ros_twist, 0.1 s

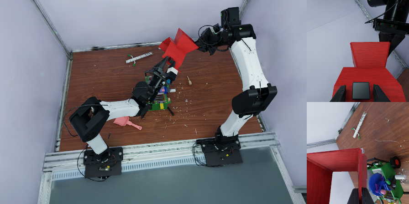R 396 -190 326, 47 59 -66, -40 -52 -75, 3. L 306 -60 334, 73 -58 36, -31 -75 -59, 33. Camera -199 45 936, 46 -2 -89, -9 -100 -2

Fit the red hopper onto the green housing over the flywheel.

right_twist: {linear: {x: 0.000, y: 0.000, z: 0.000}, angular: {x: 0.00, y: 0.00, z: 0.00}}
right_gripper: {position: 0.000}
left_twist: {linear: {x: 0.000, y: 0.000, z: 0.000}, angular: {x: 0.00, y: 0.00, z: 0.00}}
left_gripper: {position: 0.034}
